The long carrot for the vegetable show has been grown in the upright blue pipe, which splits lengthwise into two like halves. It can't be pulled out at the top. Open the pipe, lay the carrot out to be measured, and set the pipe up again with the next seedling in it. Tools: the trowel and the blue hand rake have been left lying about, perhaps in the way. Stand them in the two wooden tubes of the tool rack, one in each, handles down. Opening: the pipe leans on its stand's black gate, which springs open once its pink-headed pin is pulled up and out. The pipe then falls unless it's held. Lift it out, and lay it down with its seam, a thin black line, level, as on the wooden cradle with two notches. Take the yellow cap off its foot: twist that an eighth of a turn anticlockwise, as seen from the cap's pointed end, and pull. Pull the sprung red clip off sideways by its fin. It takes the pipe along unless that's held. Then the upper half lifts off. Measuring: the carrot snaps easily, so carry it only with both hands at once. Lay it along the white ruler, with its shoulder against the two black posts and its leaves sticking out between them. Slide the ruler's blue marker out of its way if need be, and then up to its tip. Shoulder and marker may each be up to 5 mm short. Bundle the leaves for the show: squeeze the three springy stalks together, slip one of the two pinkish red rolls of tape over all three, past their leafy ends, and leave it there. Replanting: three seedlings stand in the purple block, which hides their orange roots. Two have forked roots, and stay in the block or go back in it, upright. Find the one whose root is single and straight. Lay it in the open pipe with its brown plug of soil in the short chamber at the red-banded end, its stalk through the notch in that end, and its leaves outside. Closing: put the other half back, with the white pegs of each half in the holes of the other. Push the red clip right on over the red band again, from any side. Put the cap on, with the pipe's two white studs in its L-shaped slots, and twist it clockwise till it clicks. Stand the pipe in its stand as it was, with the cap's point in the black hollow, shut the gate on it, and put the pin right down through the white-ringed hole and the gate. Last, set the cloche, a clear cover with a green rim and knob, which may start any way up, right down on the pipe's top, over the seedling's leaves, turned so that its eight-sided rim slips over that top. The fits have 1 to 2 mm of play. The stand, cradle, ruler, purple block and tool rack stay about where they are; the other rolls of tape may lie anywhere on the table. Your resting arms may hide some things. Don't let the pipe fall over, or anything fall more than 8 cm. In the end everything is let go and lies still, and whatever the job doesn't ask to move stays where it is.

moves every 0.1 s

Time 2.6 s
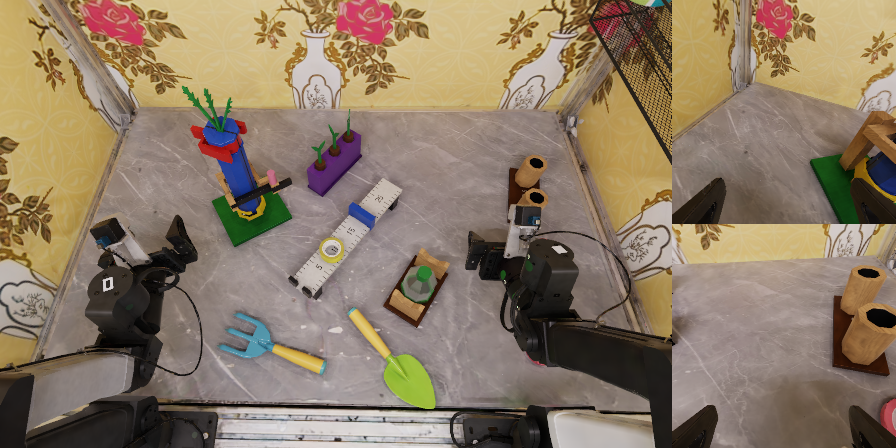C560 R571663340500548588600506497090 L412645336481515597596481522090

R496502493494496499460
R493504486487492498460
R489503481482488498473
R487502480480485497494
R487494480479483494500
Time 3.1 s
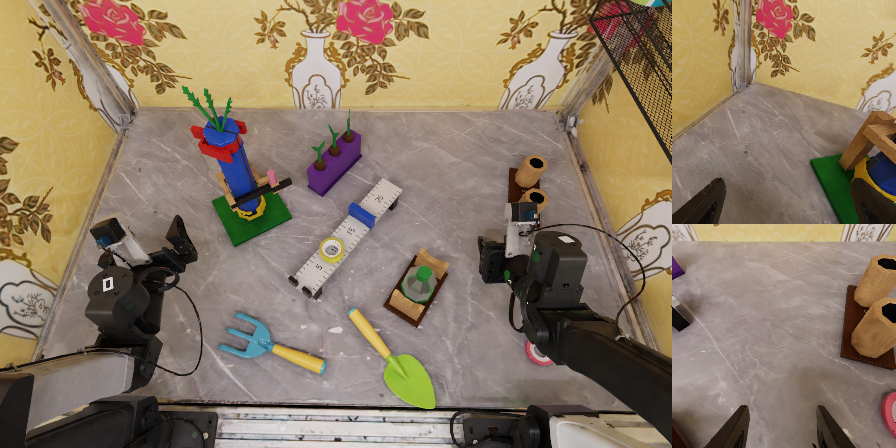C560 R569661336493560580600504506045 L412645336481515597596481522090

R488486479479481492500
R490475479481480489500
R491472477481481487500
R492478472479482484500
R493482468478483481500
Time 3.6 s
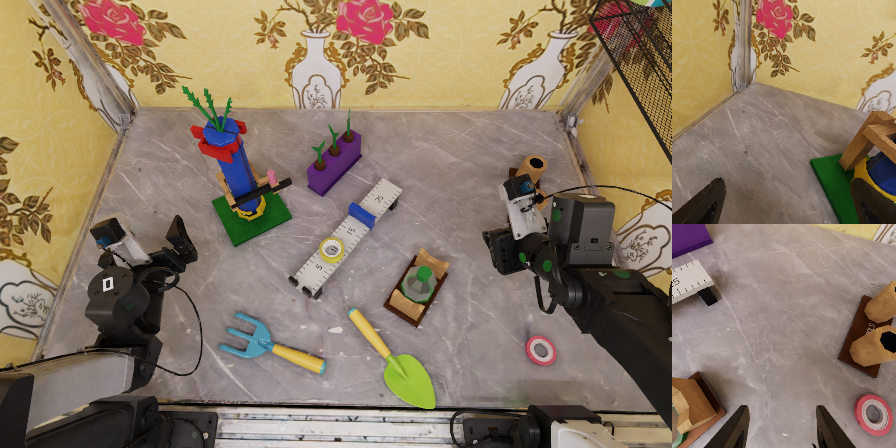C560 R566648333488574566596493526045 L412645336481515597596481522090

R485486463479482481500
R478487459479482482500
R483494465484487487500
R483495466485488488500
R480495466486489488500
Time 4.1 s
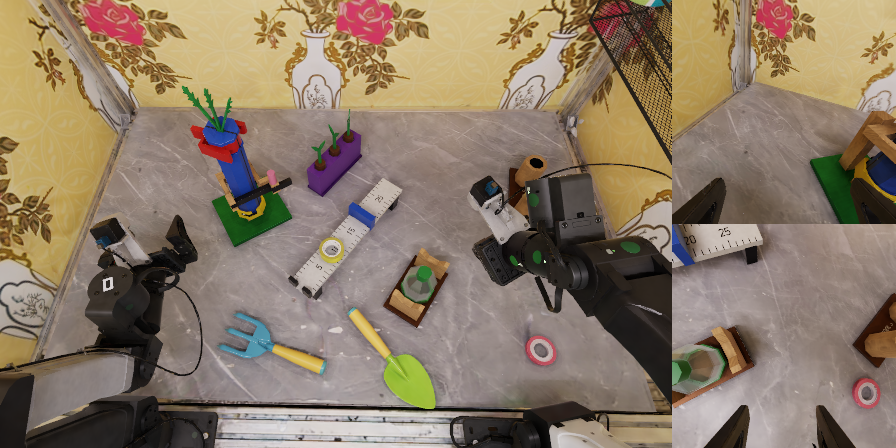C560 R557643323490587548587484547045 L412645336481515597596481522090

R477491470488488489500
R474492472489489489500
R474495472488491489500
R472496472488491490500
R470498474489492491500
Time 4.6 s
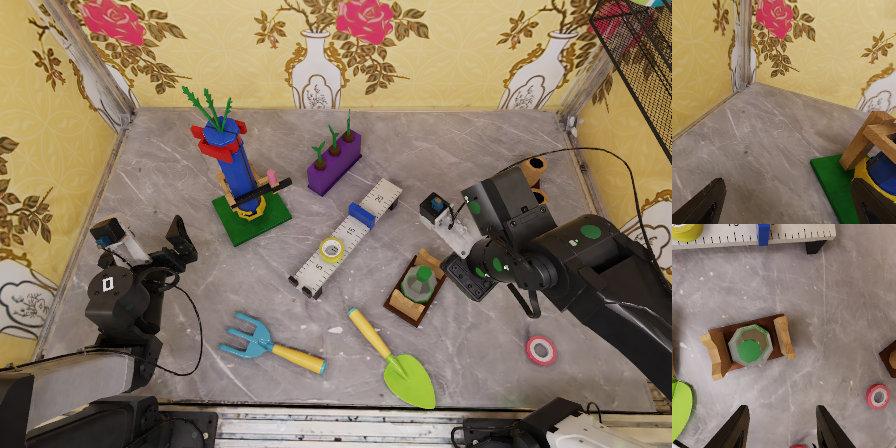C560 R543640314490593536575483564045 L412645336481515597596481522090

R470500476491494492500
R467502477491494492500
R477501483493497494500
R478503486494498495500
R477505487495498496500
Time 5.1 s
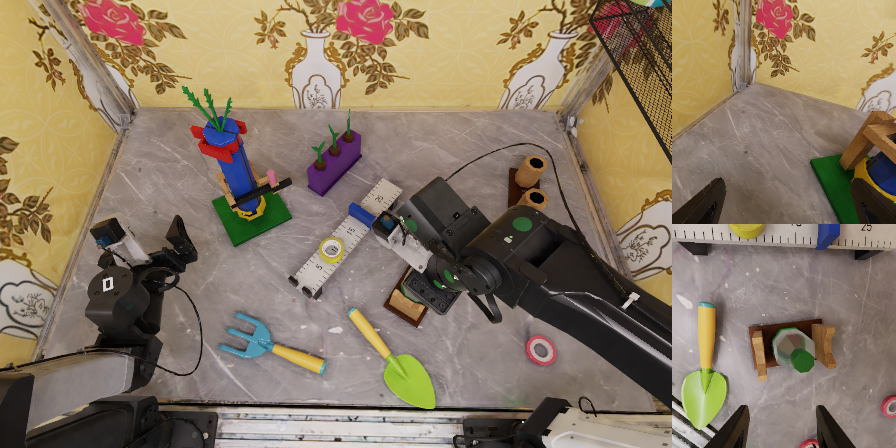C560 R529641307494597525565485574045 L412645336481515597596481522090

R470507485494497497500
R467507485494496497500
R468508484493497498500
R467509483492497498500
R467510481491497498500
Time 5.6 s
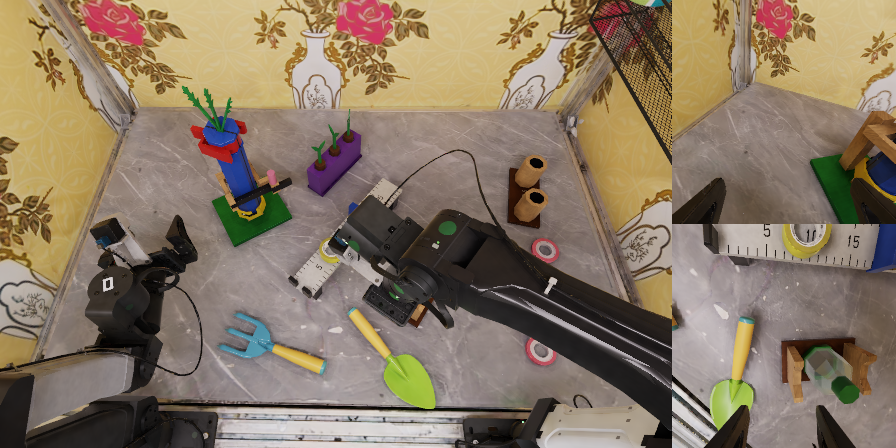C560 R515645303495598518559488580045 L412645336481515597596481522090

R467511480491496498500
R466512479491496497500
R465513479491496496500
R463514478491496495500
R475510482492497495500
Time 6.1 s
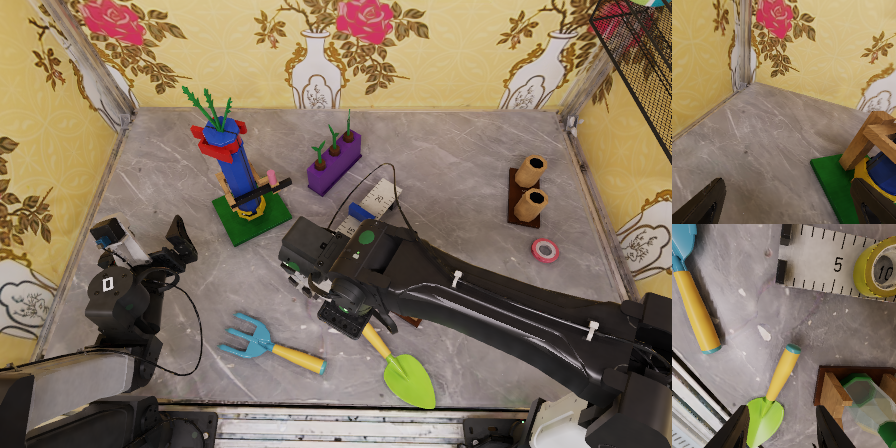C560 R500650298496599510553493585045 L412645336481515597596481522090

R476510482492497495500
R474510483493497494500
R467513481492496493500
R476512482493496494500
R479513482493496493500
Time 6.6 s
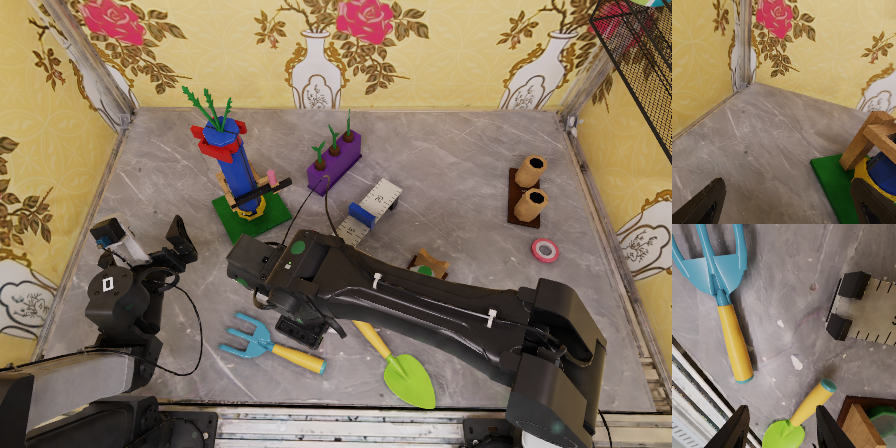C560 R485656294500600503546498589045 L412645336481515597596481522090

R478511482493496493500
R468512481493495493500
R477513481493496493500
R484512483494497493500
R489509487496498493500
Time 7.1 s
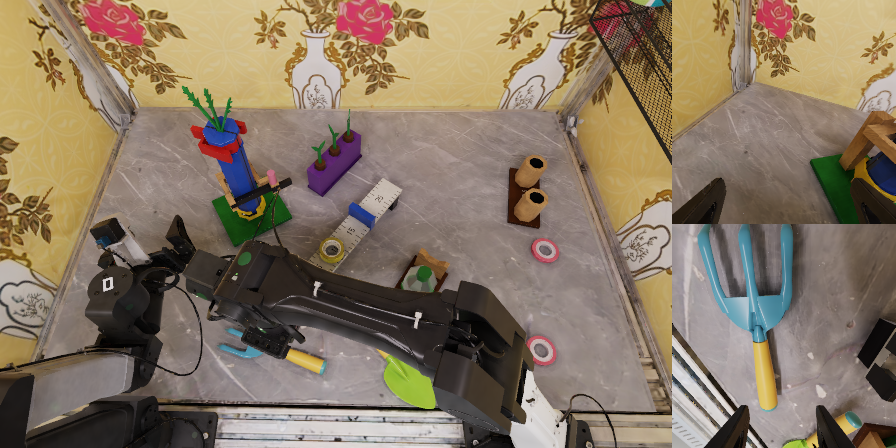C560 R472660291502600499541500591045 L412645336481515597596481522090

R486507490497498495500
R493507490497498495500
R497508490497498494500
R498507490497498494500
R495506491498498495500
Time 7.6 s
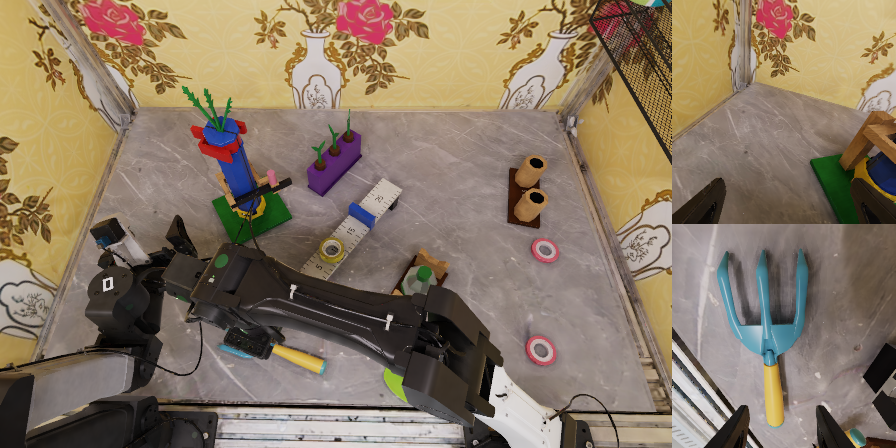C560 R466661291502600499539501592045 L412645336481515597596481522090

R497507490498498494500
R499507490498498494500
R500507491498498494500
R501507492498499494500
R501507492498499494500
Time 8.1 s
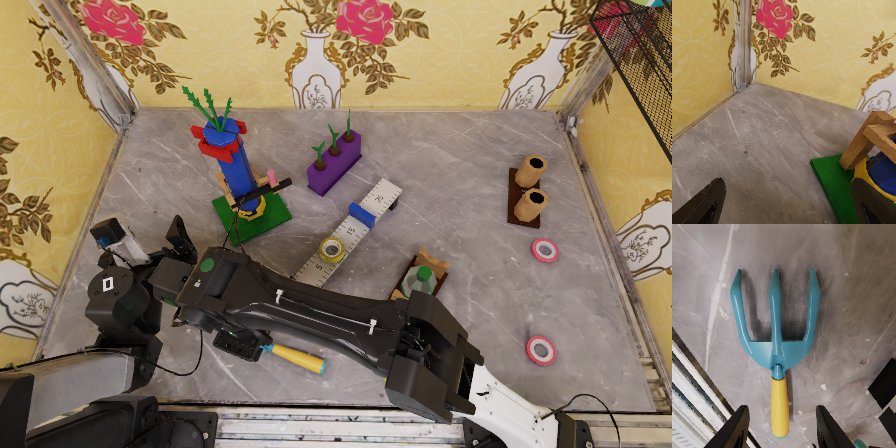C560 R462663290502600498538501593045 L412645336481515597596481522090

R503506492498499495500
R506505492498499494500
R508505492498499495500
R507505493498499495500
R507505493498499495500
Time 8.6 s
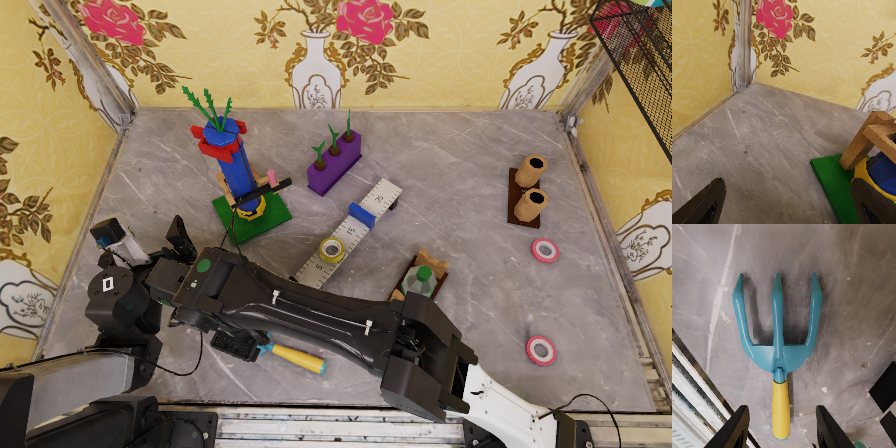C560 R461663290503600498538501593045 L412645336481515597596481522090

R507505492498499495500
R507505492498499495500
R507505493498499495500
R507505493498499495500
R507505492498499495500
R507505492498499495500
R507505493498499495500
R507505493498499495500
R507505493498499495500
R507505493498499495500
R507505492498499495500
R506504493498499496500
R504503495499499497500
R503501497
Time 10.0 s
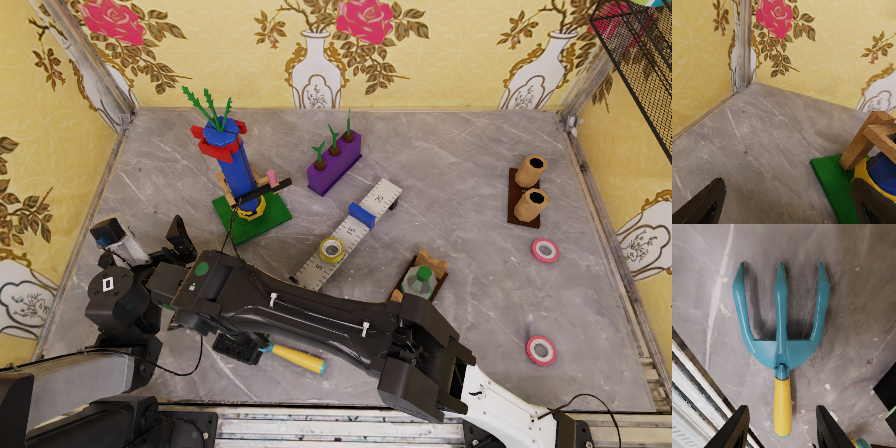C560 R462664289505600497537501593045 L412645336481515597596481522090

R502501497
R502502497
R502501497
R502502497
R502502498
R502502497
R505514496498500495500
R507523495497500492500
R508526495496500491500
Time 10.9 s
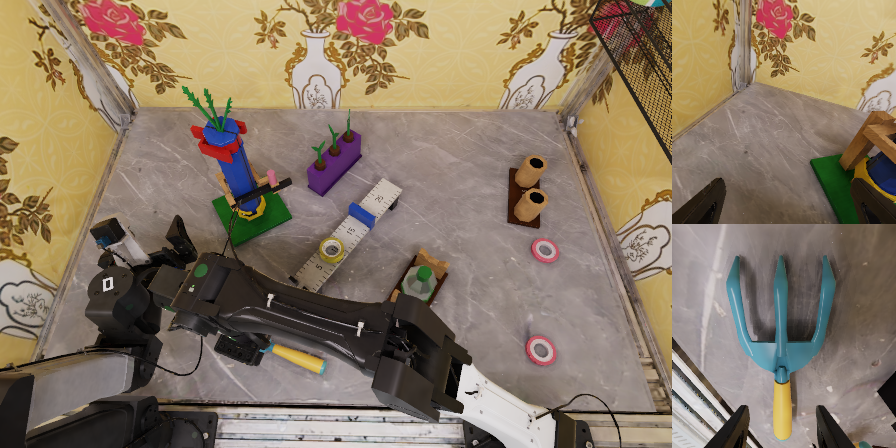C560 R463667288509599496537500593045 L412645336481515597596481522090

R508526495497500492500
R507519496498500495500
R505514496498500497500
R504512496
R503511497
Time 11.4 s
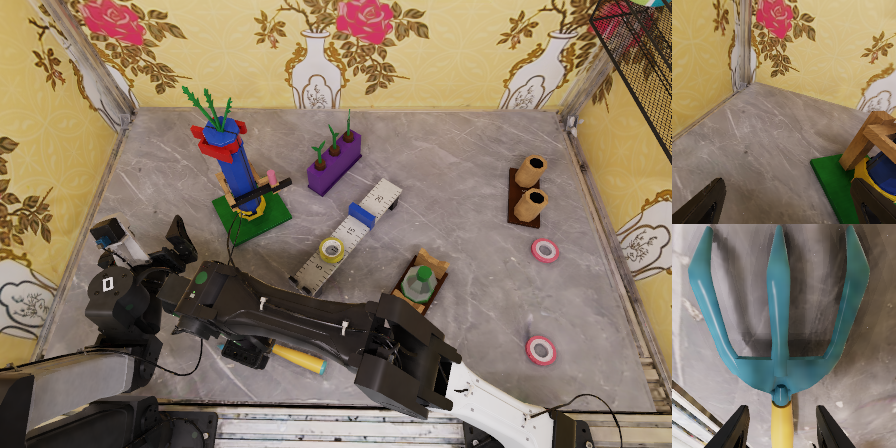C560 R465673288514599494537500593045 L412645336481515597596481522090

R504513497
R504514497
R503513497
R501511498
R502510498
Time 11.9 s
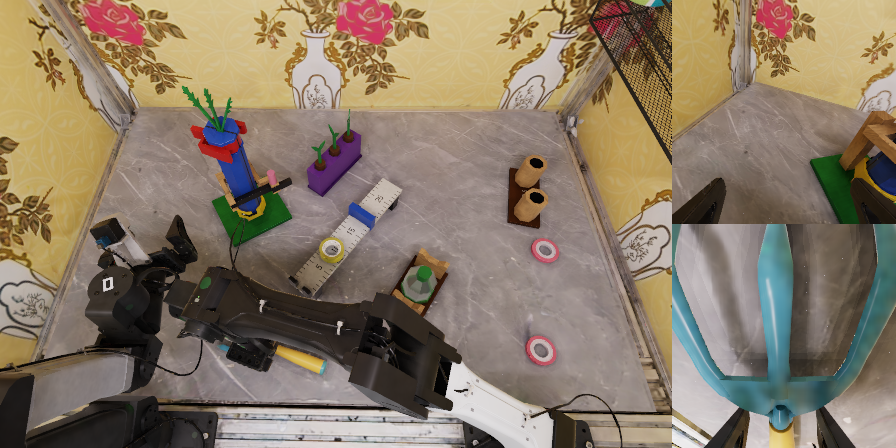C560 R466678287515599493537500593045 L412645336481515597596481522090

R501506498
R502504498
R501502498
R502501497
R503501497
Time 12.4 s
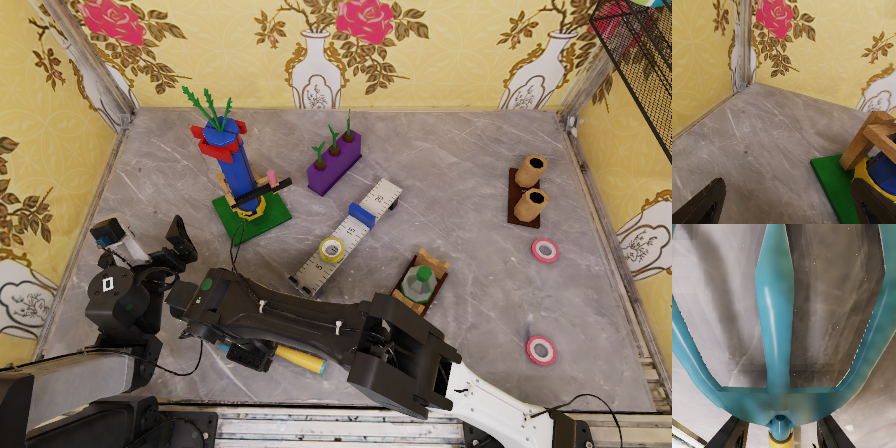C560 R465679287515599494537501593045 L412645336481515597596481522090

R503501497
R503501497
R503501497
R503501497
R503501497
R503501497
R503501497
R502501498
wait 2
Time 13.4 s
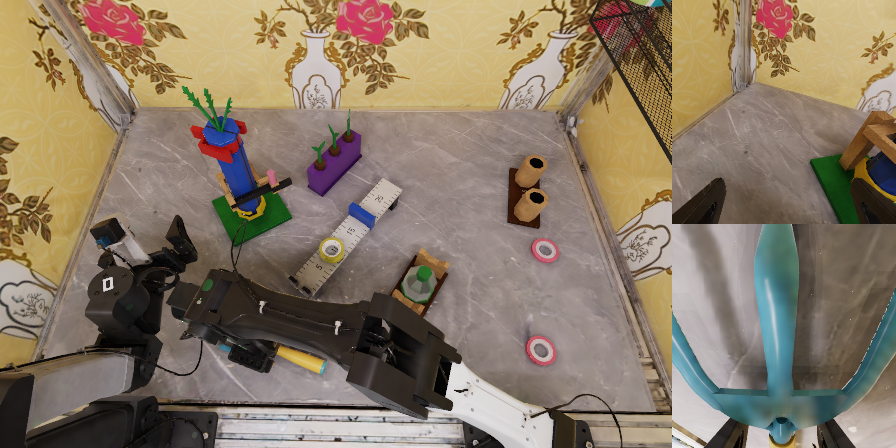C560 R466680287516599493537501593045 L412645336481515597596481522090

hold
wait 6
R500499499500500501460
R500499499500500501460
R499498500501500501476
R499497500500500501483
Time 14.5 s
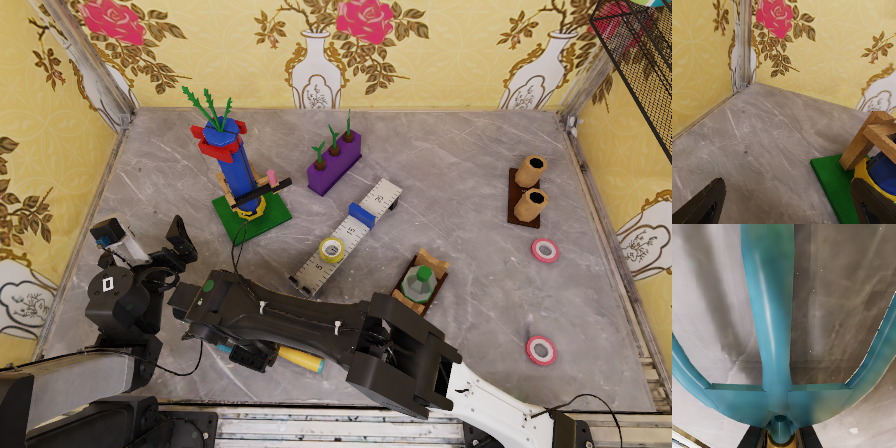C560 R466680287516598493537501593017 L412645336481515597596481522090

R499497500500500501483
R499497500500500501483
R499497500
R499497500
R499497500
R499497500
R499497500
R499497500
R499497500
R499497500
R499497500
R499497500
R499497499
R499497500
R499498500
R499497500
R499498500
R499498500
R499498500
R499498500
R499498500
R499498500
R499498500
R499498500
R499498500
R499498500
R499498500
R493485506504500505490 L499507499497500500480
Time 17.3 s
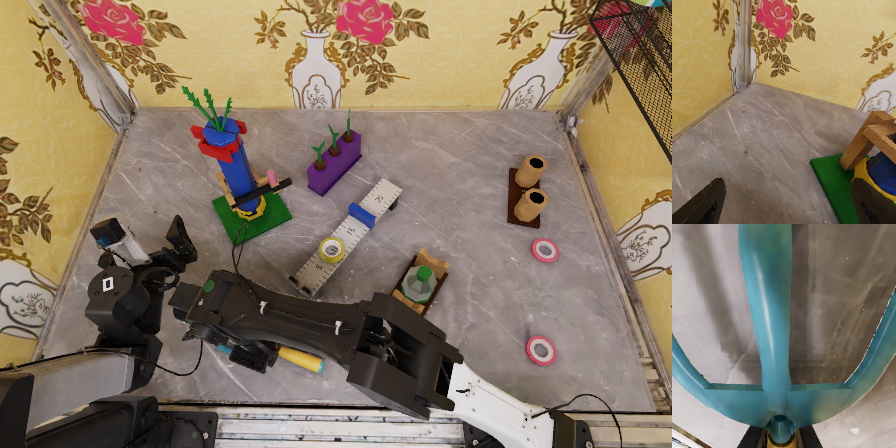C560 R466680287515599493537501593017 L412645336481515597596481522086

R488472512508500510490 L499514497494499500480
R485465516510500512490 L499518496492499500488
R497461521512502512490 L503517498490501501500
R509464526513504510490 L508515499490503502500
R521469529513506508490 L512511501490504502500
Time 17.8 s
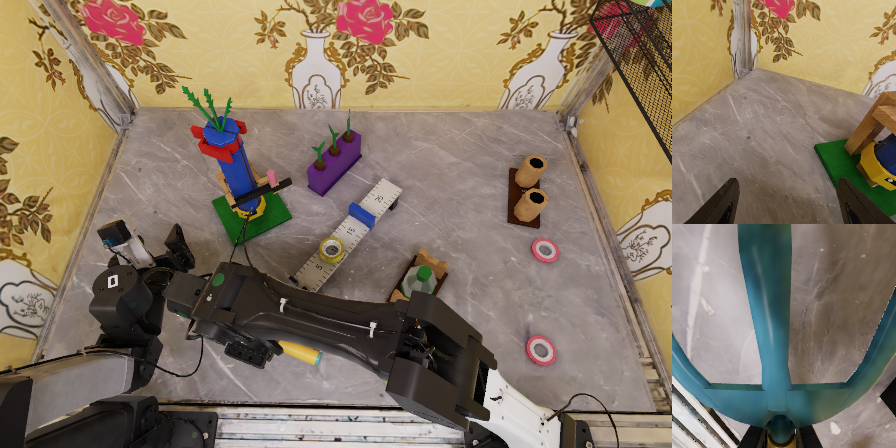C560 R466667289503600501537498593017 L413650335482524595596484522070

R514477528511506507490 L511504503494504502500
R514480531511507507490 L513504505492505503500
R515482530510507506490 L517506505490506504500
R522482528510508504490 L523504506490509504500
R523478529511508505490 L525503506490510504500
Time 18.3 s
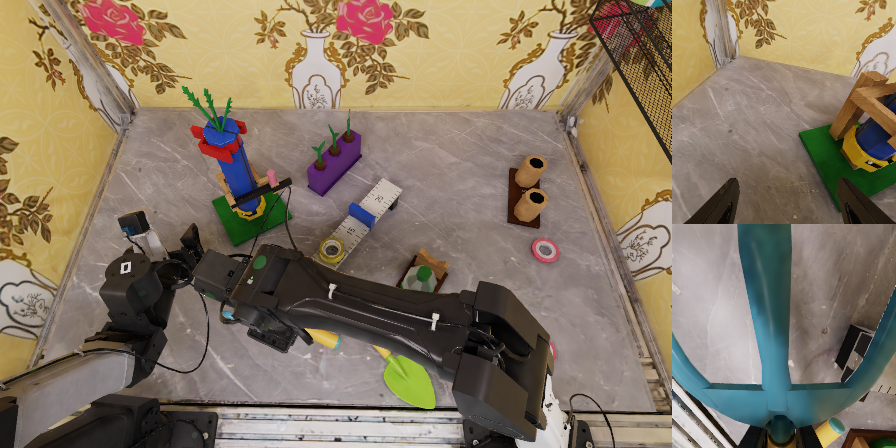C560 R474660295498600510543492590017 L419651337489531594598487516070

R523475531512508506490 L525504505490510504500
R523476531512508506490 L527504505489511504500
R523476531511508506490 L533503505487514505500
R523477530511508505490 L539503504485517506500
R525477531512508506490 L538504500485517506500
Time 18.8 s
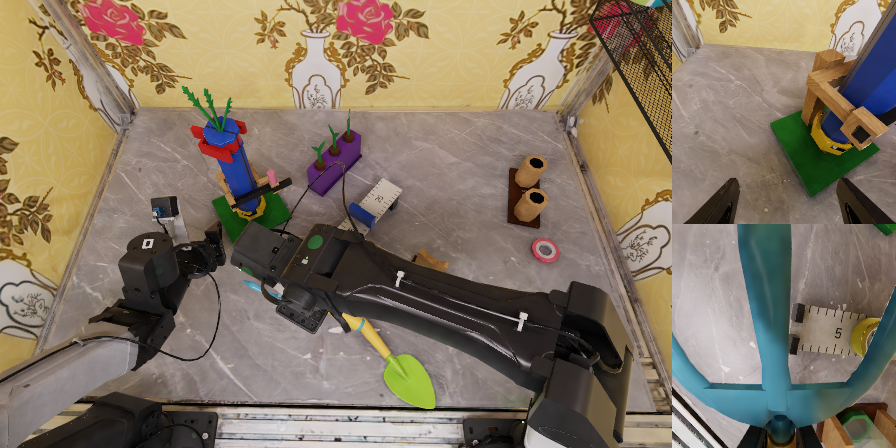C560 R485650303492597521552486584017 L431651340502544590600494501070

R527475532513508506490 L532507495485515506500
R528474534513509506490 L526510490485513506500
R520478531512507505490 L519509491487510505500
R520479531512506505490 L519506490489510504500
R524480531512507505490 L520504489489510504500
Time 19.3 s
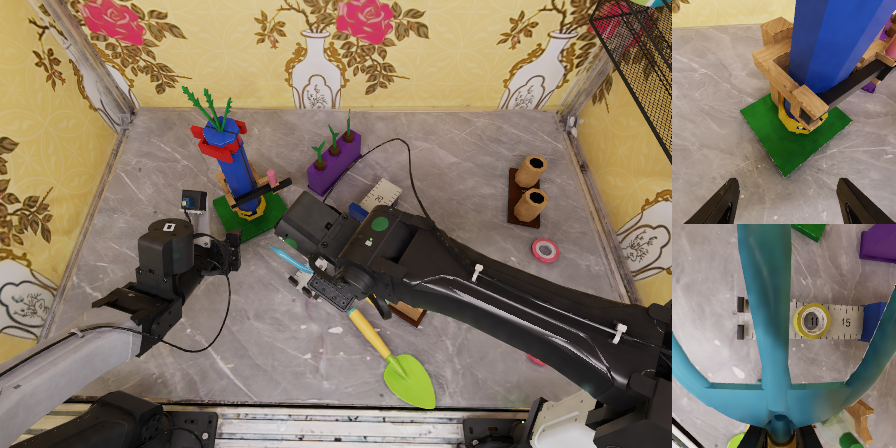C560 R496641311487594532561482577017 L440653338511557581599499488070

R528478533513507506490 L523503488488512504500
R522479530512506506490 L519501490491510504500
R521478532512506508490 L520501488490510504500
R522478533512506510490 L522504485488511505500
R523480532511505510490 L524503485488512505500
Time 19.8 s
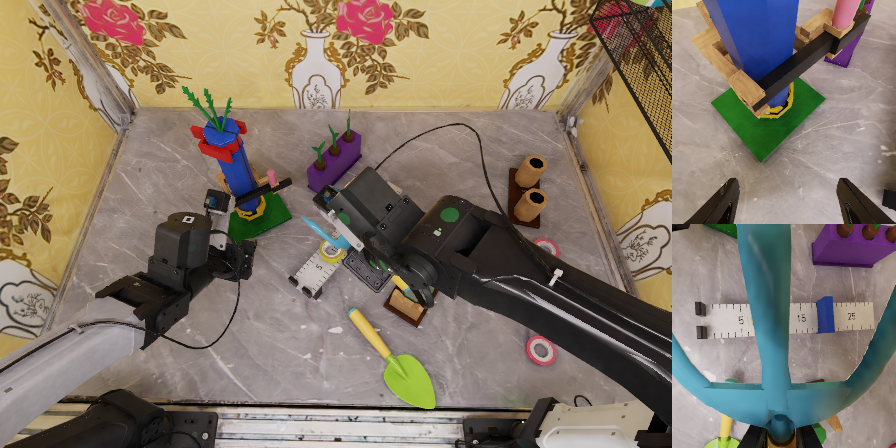C560 R507635318483589542568480571017 L447654335517566574597501477070

R525477534512506511490 L525503486487512505500
R523476535513505511490 L526506485486512506500
R524477536514505511490 L527506485486512506500
R515482530512503508490 L519505487489509504500
R515481531513504508490 L521504489490508504500
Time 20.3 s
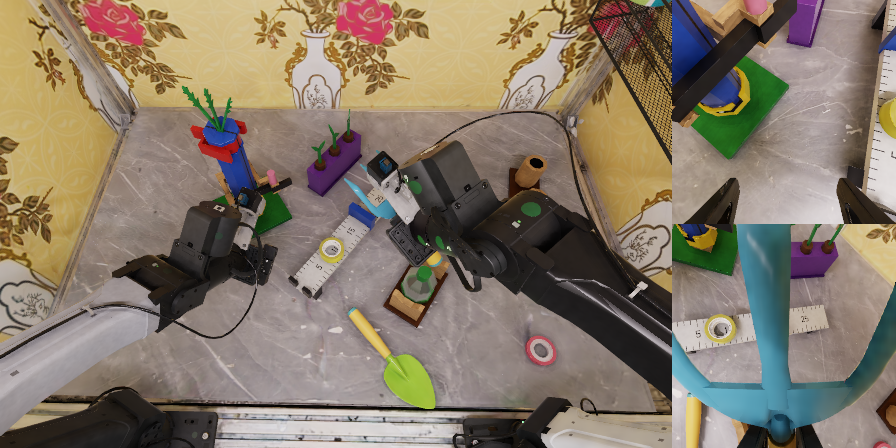C560 R521628327479582553577480561017 L458654332523575562593503463070

R518481533514504508490 L526503490489509504500
R525480537515506509490 L534500492489511504500
R522479534514506508490 L527499493491508503500
R516479531514504507490 L529500492490508503500
R512481528514503506490 L534502491488510504500
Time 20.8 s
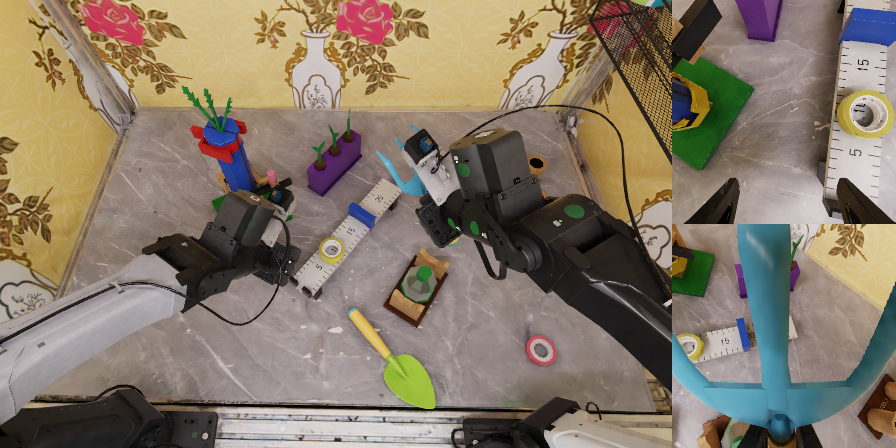C560 R531624336477573564582479553017 L470653330526582550587503451070

R513484527513503506490 L539501492487511504500
R516483528513504506490 L540499495488510504500
R516481529513504506490 L539498497490509505500
R516481528513503506490 L539498499491509505500
R520481530514504506490 L524501496493506505500
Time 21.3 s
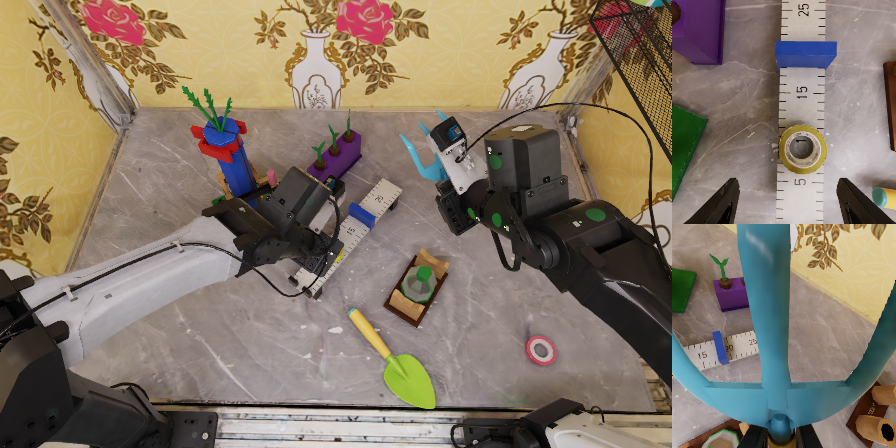C560 R538622342477566571586479547017 L488651332528587539580501440070

R524481532516505507490 L509503493494503504500
R527480534517505507490 L497505491495501503500
R528478535518505507490 L497504493496500502500
R530477537519506507490 L499502495497500502500
R532477538520506507490 L499502495497500501500
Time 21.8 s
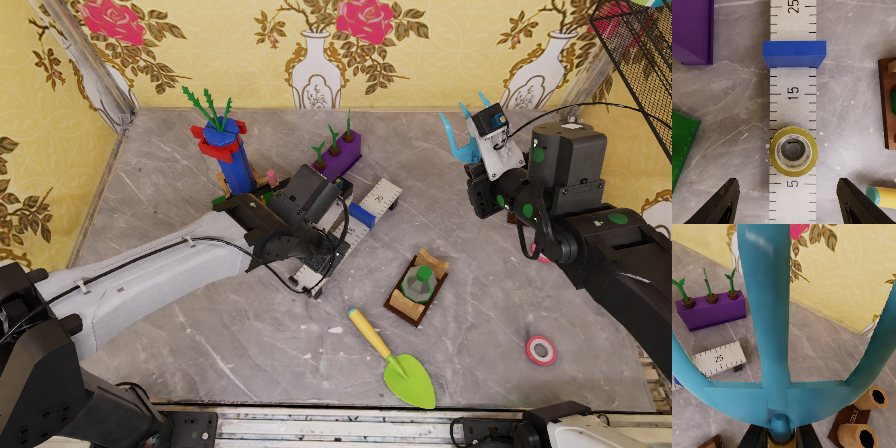C560 R550621349480557580591480537017 L489652331527589537579501439070

R534479539520506507490 L499502495497501501500
R526481534518505506490 L500502496
R527485534517505506490 L500501496
R530488535517506506490 L499501496
R536490538518507507490 L499501496
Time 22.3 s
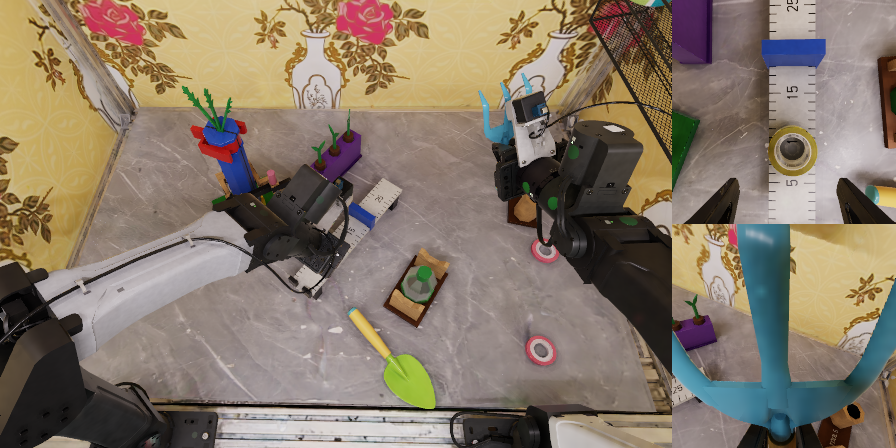C560 R564619359484541590595482525017 L489652331527589537579501439070

R531490532516506506490 L499501496
R530491531515506506490 L499502496
R532492531516506506490 L499501497
R537496533516508507490 L500501497
R533499528513507506490 L500501498
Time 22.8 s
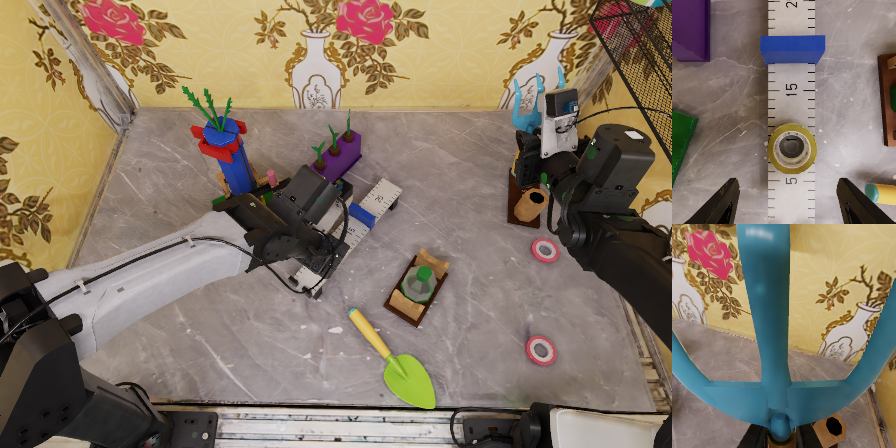C560 R577622368490531595598486515017 L489652331527589536579501438070

R531497526513507506490 L500500498
R530494526514507506490
R533496527514508506490
R536500527513508507490
R537499526513509506490
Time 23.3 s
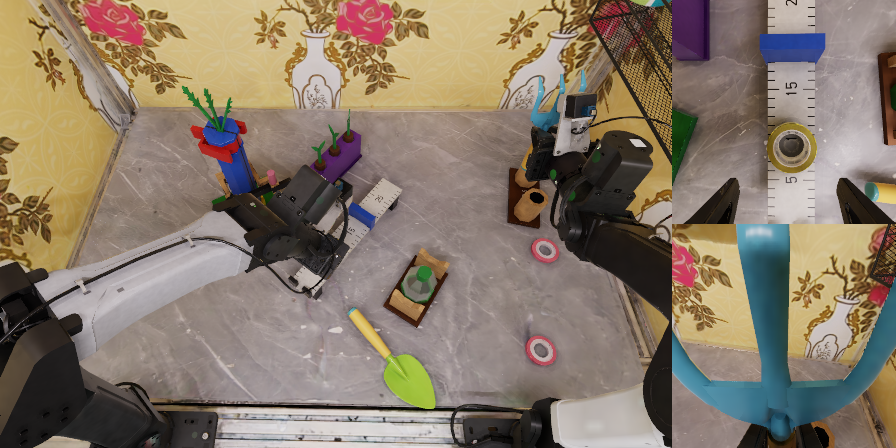C560 R587628375497525597600492505017 L489652330527590535579501438070

R534496525513508506490
R529491523513507504490
R522484519512506503490
R520482517512505502490
R520484516511505502490
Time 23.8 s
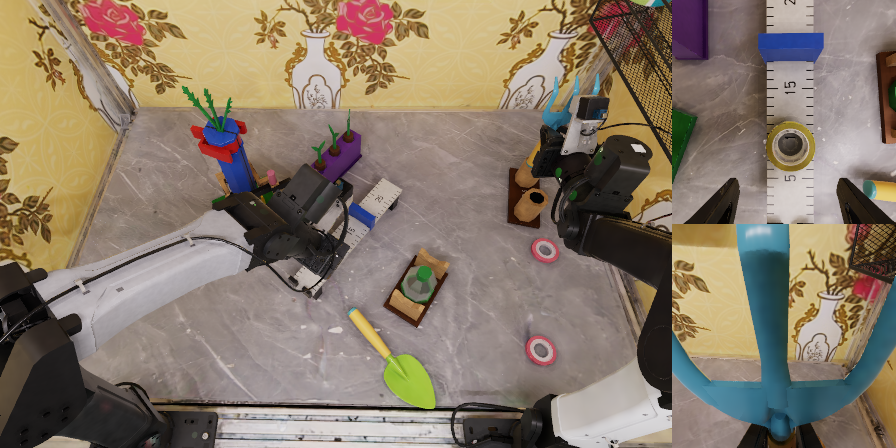C560 R594630379501520598600498500017 L489652330527590534579500438070

R521489516509506501490
R521493514508506501490
R520493513508506501490
R520492513508505501490
R520491514508506501490
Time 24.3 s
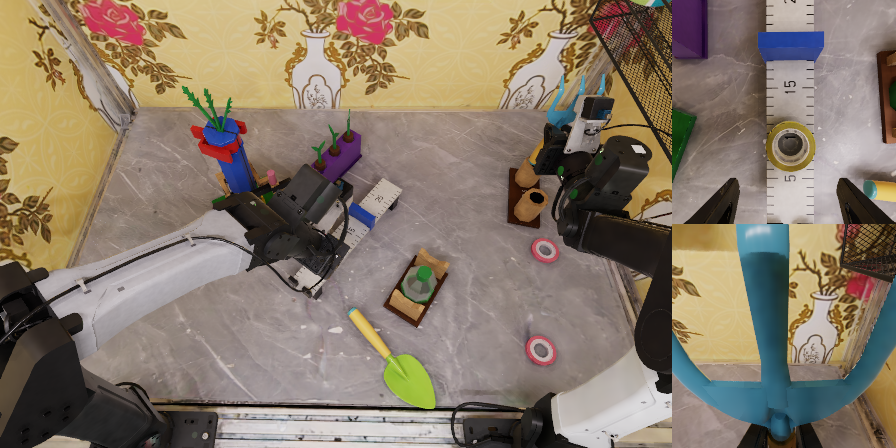C560 R597632381502518598600500498017 L489652330527590534579500438070

R520491513508506501490
R517490512507505500490
R515490510507504500490
R514489509507504500490
R513490509506504500490
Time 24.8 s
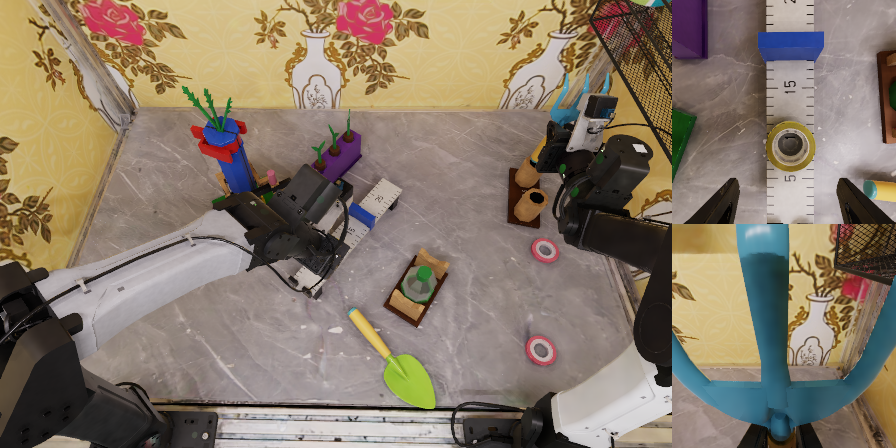C560 R598631382503517599600501496017 L489652330527590534579500438070

R513491508506504499490
R513491508506504499490
R513491508506504499490
R513491508506504499490
R513491508506504499490
R513491508506504499490
R511492507505503499490
R507493504504502500490
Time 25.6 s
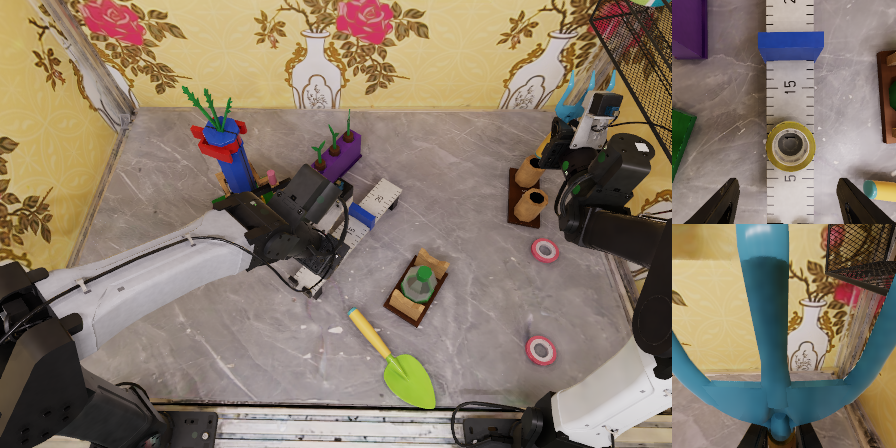C560 R601630384506514599600500494017 L489652330527590534579500438070

R504495502
R502496502
R501497502
R501499501
hold
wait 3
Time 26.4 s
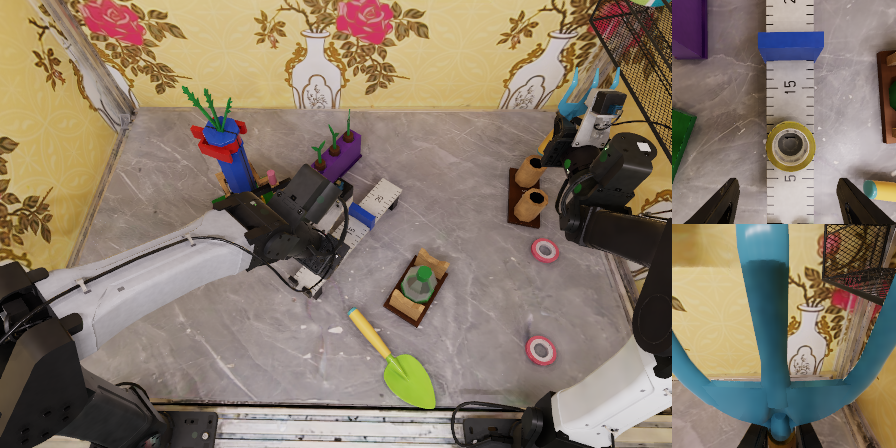C560 R601629384507512599600501493017 L489652330527590534579500438070

R502508502499500500490 L505511504
R503516503497501501490 L509522508
R503521504496501501490 L510526510
R503521504495500501490 L509523509
R502516504496500501490 L508517507
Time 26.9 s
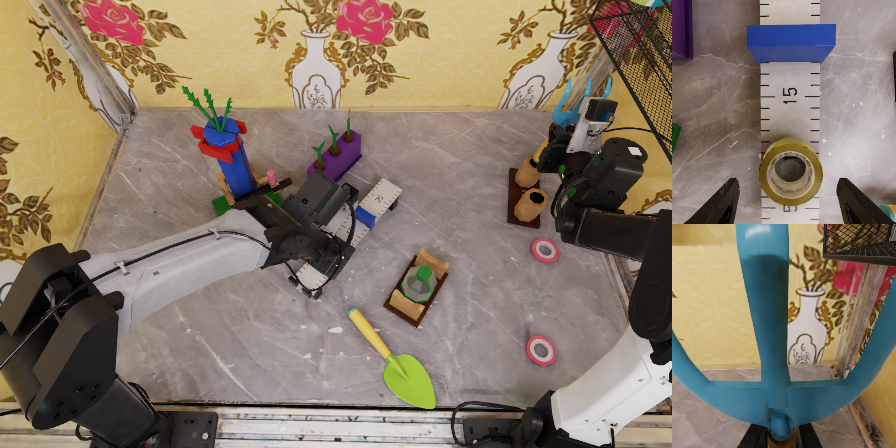C560 R602636385507516598600502493017 L492660333526591533578501438070

R502513504 L507515507
R501513503497500501490 L504512504
R500515502497500501490 L501509501
R500515502497500501490 L500505499
R500516502 L499504498
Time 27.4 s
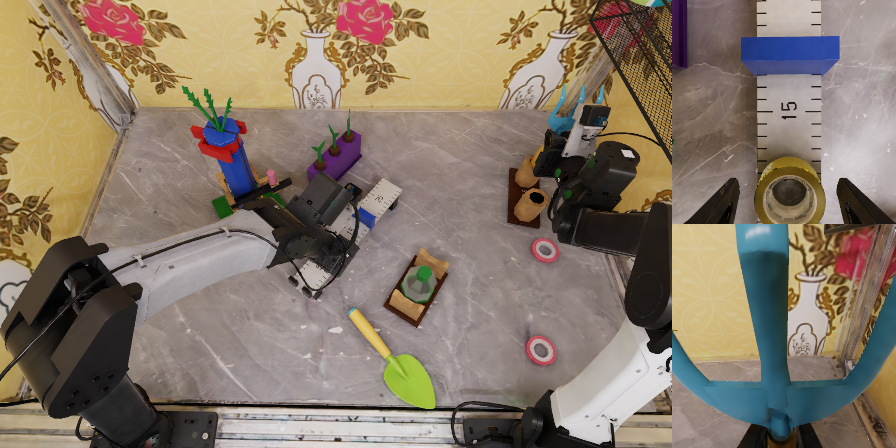C560 R603642386507520598600503492017 L494662335527590535578500438070

R500518502 L498505497
R500518502499500501490 L498505497
R500516501 L498505496
R500510500 L498505496
R500507500 L497505496
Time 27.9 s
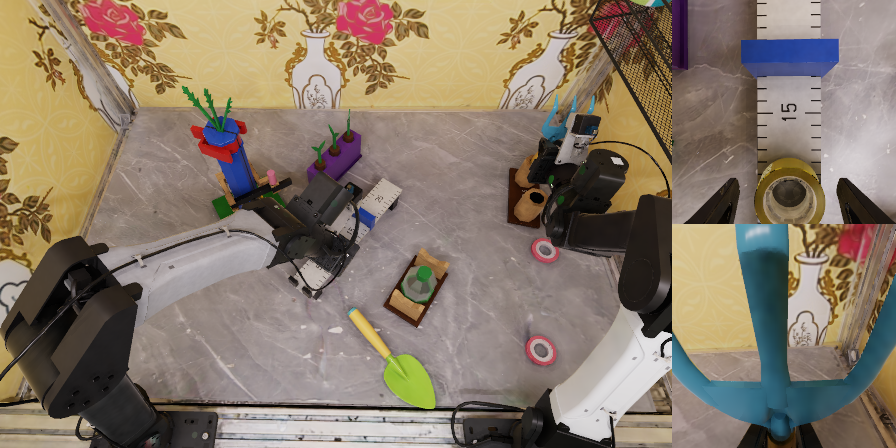C560 R603648387507522597600504492017 L494662335527590535578500438070

R500507499 L497505496
R499509499 L497506496
R499512499 L498505496
R499513499 L497505496
R499513498 L497506496
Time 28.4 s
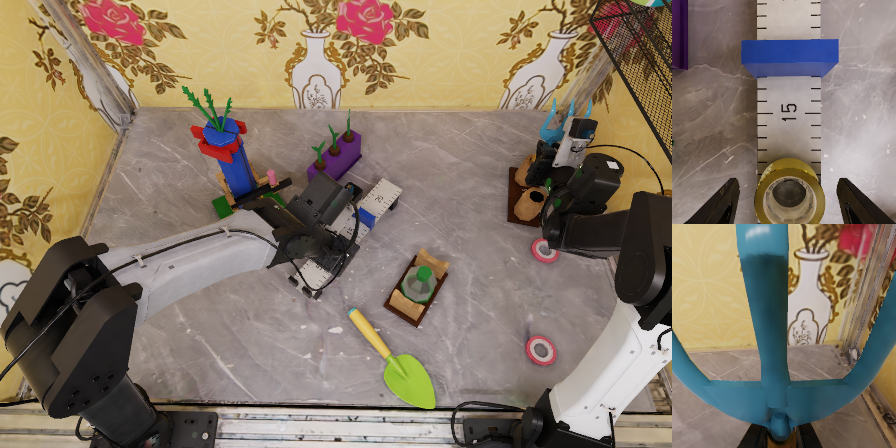C560 R603651387507521598600504492017 L494662335527590535578500438070

R499509498 L497506496
R499505497 L497506496
R499504497 L497505496
R499504497 L497506496
R499504497 L497505496
R499504497 L498505496
R499504497 L498505496
R499504497 L497505496
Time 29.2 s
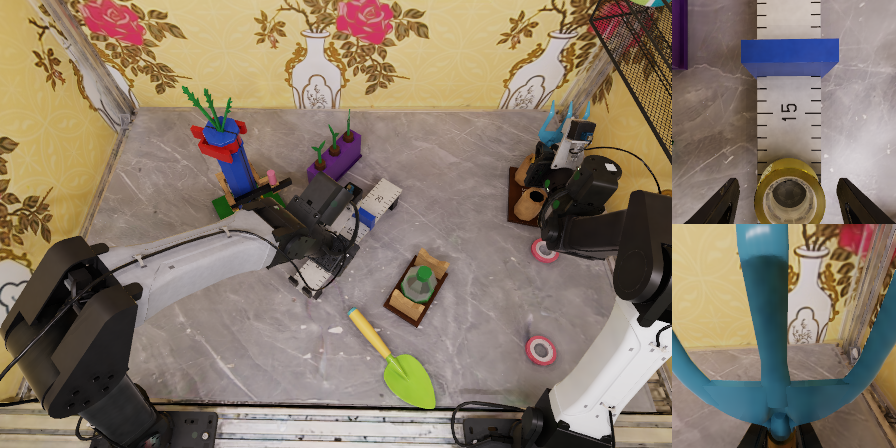C560 R603652387507520598600504492017 L494662335527590535578500438070

R499504497 L498505496
R499504498 L497505496
R499504499 L498505496
R499503499 L498505496
R499503499 L498505496
R499503499 L497505496
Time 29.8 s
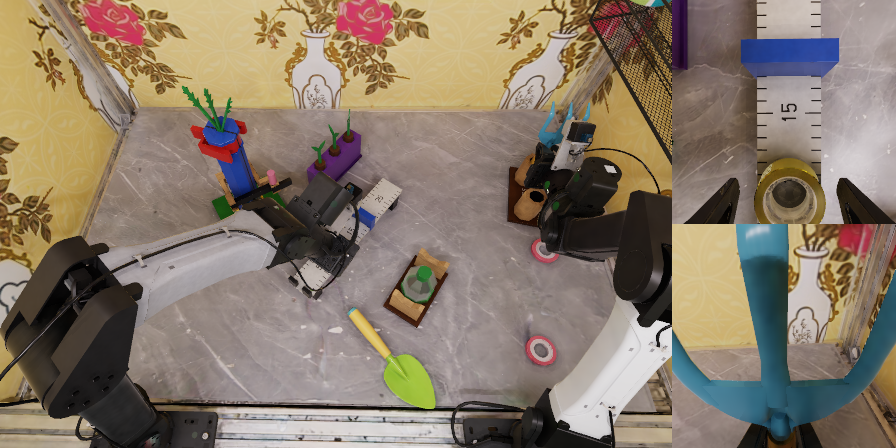C560 R603652387507520598600504492017 L494662335527590535578500438070

R499503500 L497505496
R499503499 L498504497
R499503500 L499502498
R499503500 L499502498
R499503500 L499502498
R499503500 L499502498
R499503500 L499502498
R499503500 L499501498
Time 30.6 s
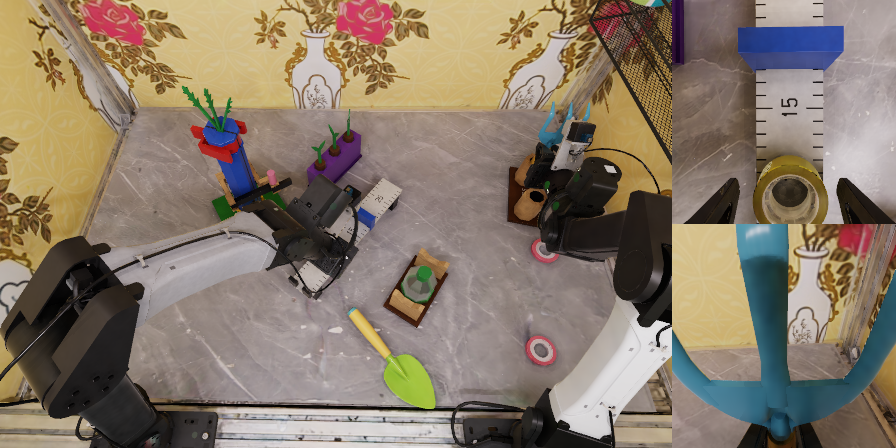C560 R603652387507520598600504492017 L493663334527590534578500438070

R500503499
R500503499
R500503499
R499503500498500500528 L501499500500500499460
R499503500498500500528 L500499500500500499460
R500503500498500501523 L500499500500500499460
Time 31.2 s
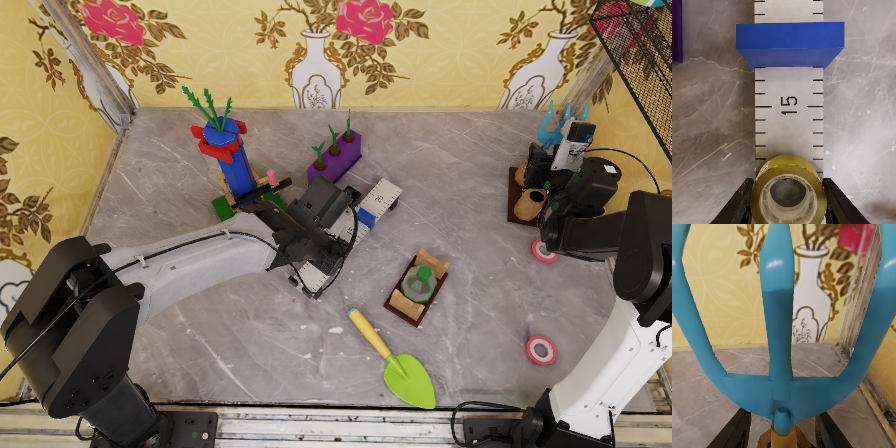C560 R603652387507520598600504492044 L493664334527590534578500438048

R501502499 L500499500500500499460
R500502499 L500499500500500499460
R500502500 L500499500500500499460
R500502500
R500502500
R499502500
R496503489496498501500
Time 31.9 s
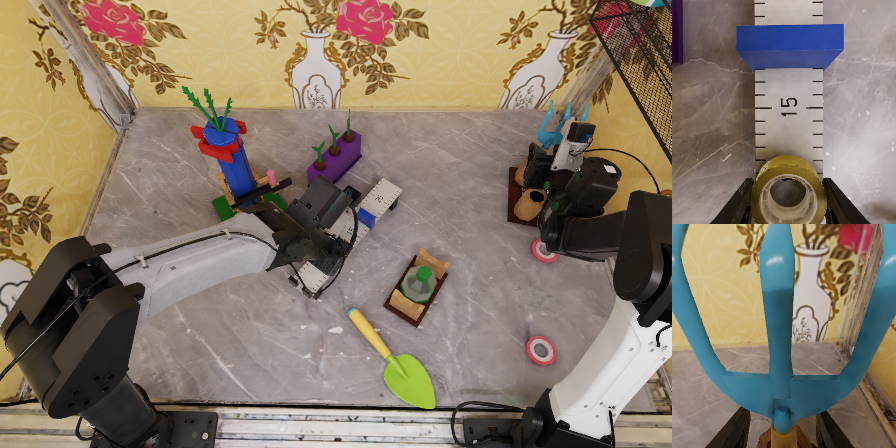C560 R603652387507521598600504492044 L493664334527590535578500438048

R493502478494497502500
R491490469494497502500
R491468467497496502500
R494462480501497501500
R489467478500495500500 L498501496498501501490
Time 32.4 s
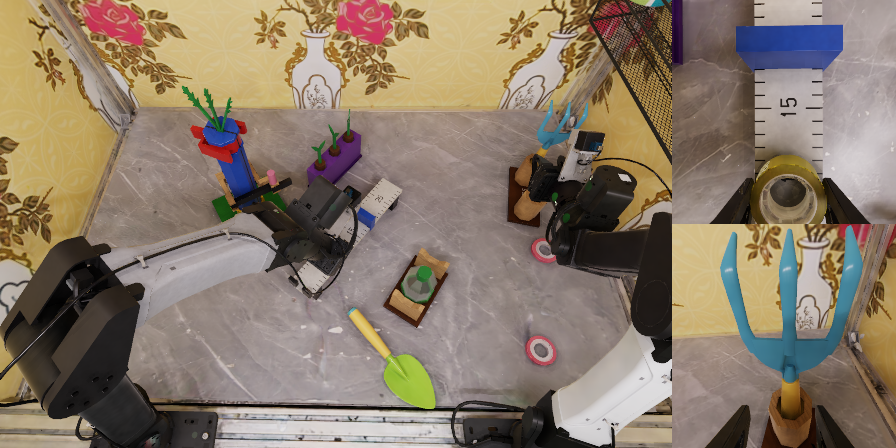C560 R601649376505526596600506493044 L493664334527590535578500438048

R483483471495494500500 L495502493496501503490
R479492464492493500500 L493504491496500504490
R478491464493493499500 L493495491496500504490
R477493466493493498500 L492486492496500504490
R476499466492492498500 L481479497498497502490
